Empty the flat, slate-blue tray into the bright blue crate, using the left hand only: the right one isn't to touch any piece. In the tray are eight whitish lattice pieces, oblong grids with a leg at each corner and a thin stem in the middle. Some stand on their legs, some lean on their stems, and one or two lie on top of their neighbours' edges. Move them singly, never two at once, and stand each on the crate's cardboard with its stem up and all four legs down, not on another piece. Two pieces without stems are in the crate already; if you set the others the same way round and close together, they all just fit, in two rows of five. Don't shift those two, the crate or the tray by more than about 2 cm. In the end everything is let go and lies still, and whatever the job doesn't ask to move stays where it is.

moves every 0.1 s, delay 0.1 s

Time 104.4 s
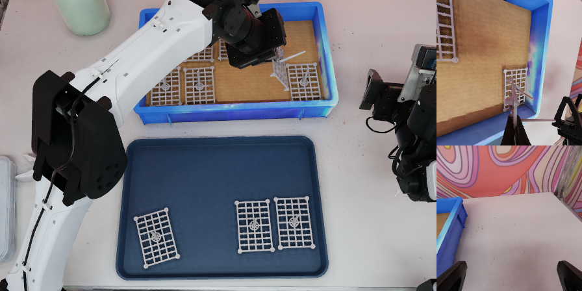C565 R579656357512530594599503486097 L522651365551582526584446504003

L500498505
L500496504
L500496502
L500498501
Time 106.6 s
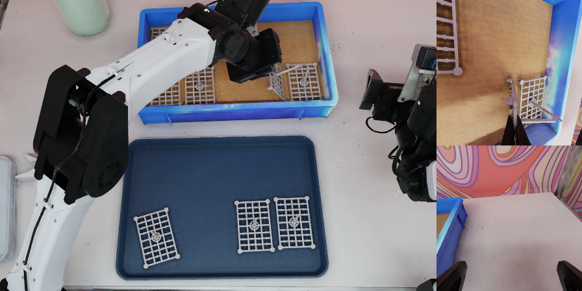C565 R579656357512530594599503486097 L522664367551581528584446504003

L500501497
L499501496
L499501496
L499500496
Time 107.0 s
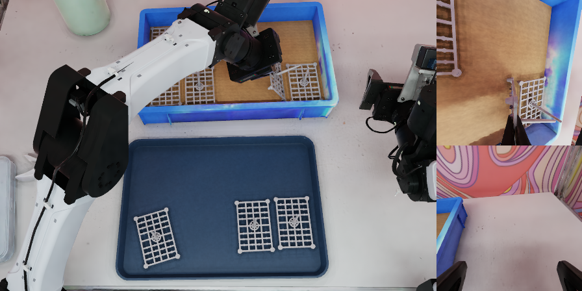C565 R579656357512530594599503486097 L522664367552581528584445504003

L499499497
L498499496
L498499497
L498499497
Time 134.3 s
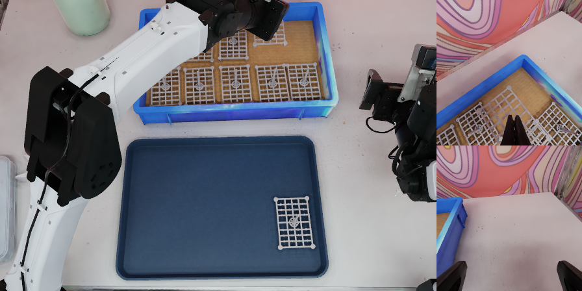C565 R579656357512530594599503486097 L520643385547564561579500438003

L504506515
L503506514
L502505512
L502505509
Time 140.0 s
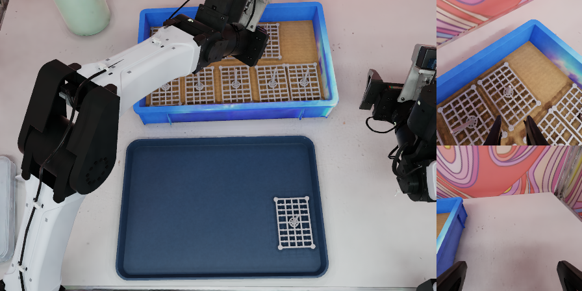C565 R579656357512530594599503486097 L515659382549567556577497437028

L507463459509501495500
L507475458507500496500
L505477459508499496500
L506476460509499495500
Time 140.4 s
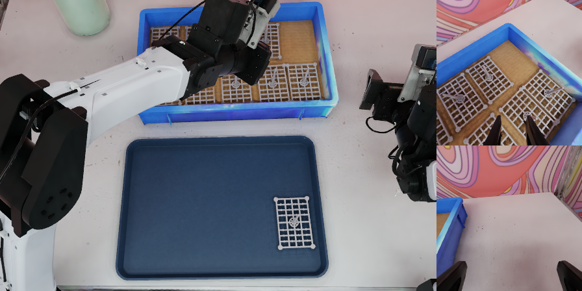C565 R579656357512530594599503486097 L516654366553564556575497433028

L507474462510498494500
L508474463510498493500
L508478464510498493500
L507482463510497493500
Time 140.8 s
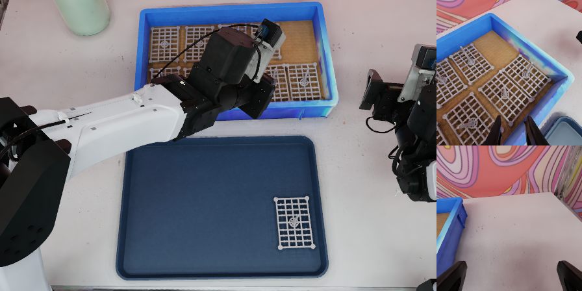C565 R579656357512530594599503486097 L518654351555562557573498432028

L507483463510497493500
L508484464510497493500
L508483465510497493500
L507483465509496492500
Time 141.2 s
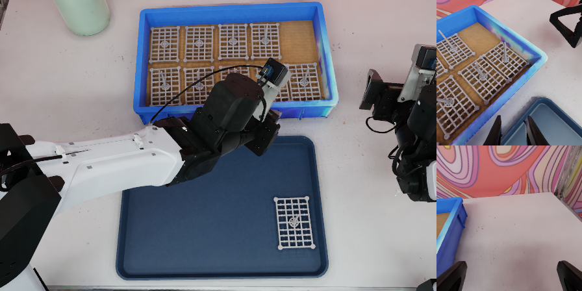C565 R579656357512530594599503486097 L520657337557558558572499430028

L507484465509496492500
L506484465508496492500
L506485465508496492500
L506486465508496492500
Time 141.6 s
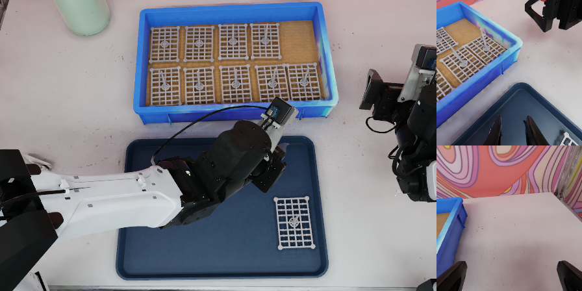C565 R579656357512530594599503486097 L522660322559555559571500429028

L506487464508496492500
L505488464507495492500
L504488465507495492500
L504487469506494492500
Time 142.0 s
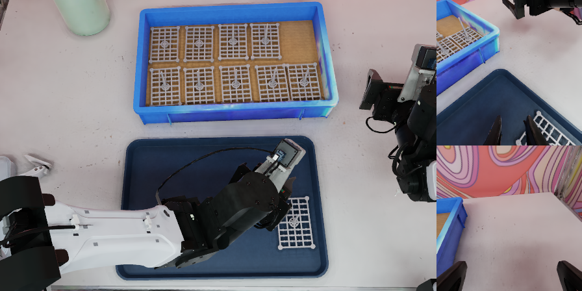C565 R579656357512530594599503486097 L524663308561551560569501428028

L503487474506494493500
L500486487505494494500
L498489490504494495500
L497492491503495496500
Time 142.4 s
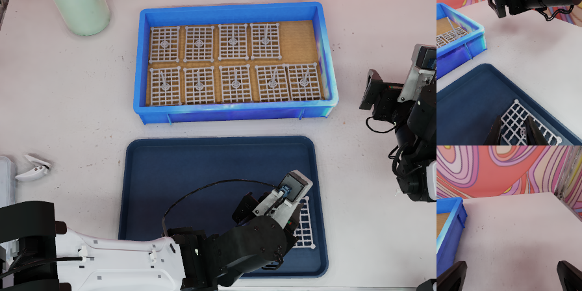C565 R579656357512530594599503486097 L526662298563547562570501428028

L498494489503495497500
L499496488502496497500
L498497491502496498500
L496499494502496499500
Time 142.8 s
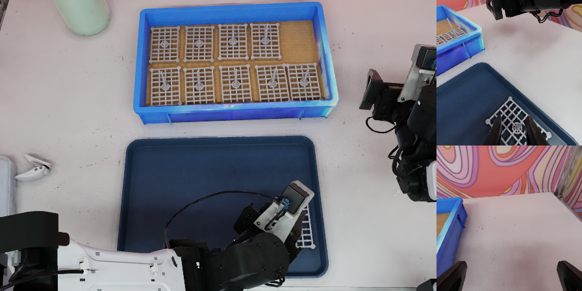C565 R579656357512530594599503486097 L527662294564545563570500429028

L496501494502496499500
L497502493502497500500
L497503493501497500500
L497501496501497500500
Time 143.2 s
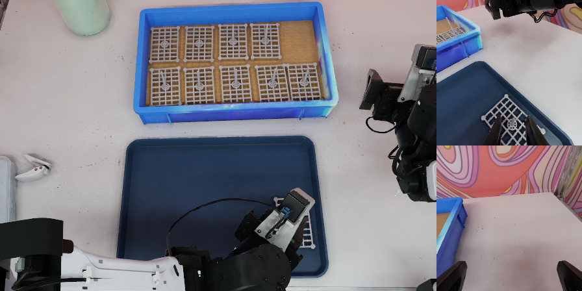C565 R579656357512530594599503486097 L528662291564544563571499429028

L496500499501497500500
L495500501502497500500
L496500501502497501500
L496500501502497501500
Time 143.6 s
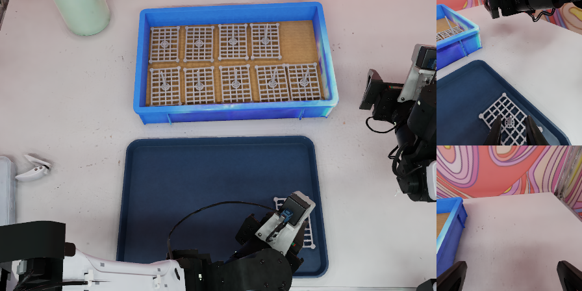C565 R579656357512530594599503486097 L528662290564544564571499430028

L496500500502497501500
L496500500
L497501500
L497501501
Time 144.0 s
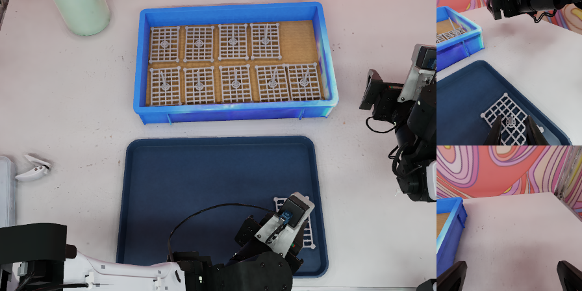C565 R579656357512530594599503486097 L527662290562543566572500431028

hold
hold
hold
hold
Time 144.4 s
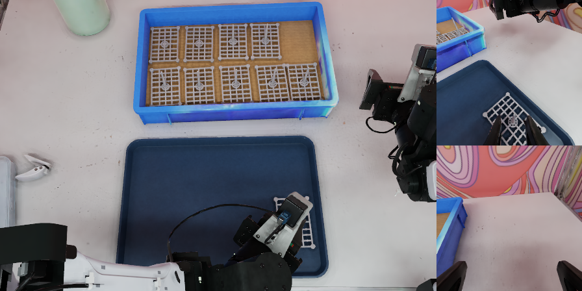C565 R579656357512530594599503486097 L527662291561543566573501432028

hold
L504508502
L508516504
L510520506501501501500
L512515508
L514503507501501496500
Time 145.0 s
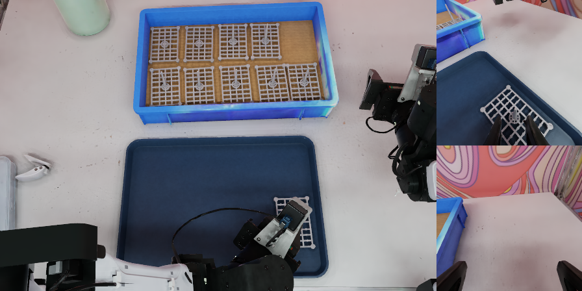C565 R579656357512530594599503486097 L526670291559546566573504432028

L515496508502501494500
L515492506501502494493
L513491505501502495493
L511490504501502496500
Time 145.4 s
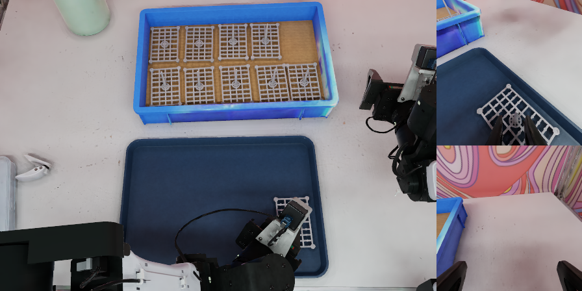C565 R579656357512530594599503486097 L527672292559545567574503432025

L511490503501502497500
L510491503501502497500
L510491502501502498500
L508493502501502498478
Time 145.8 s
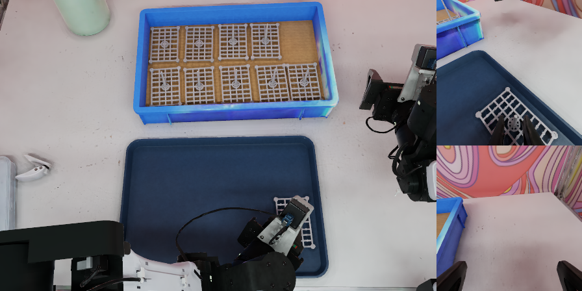C565 R579656357512530594599503486097 L529671293560544567574502432022

L505496501501502499478
L502499500500501500493
hold
hold
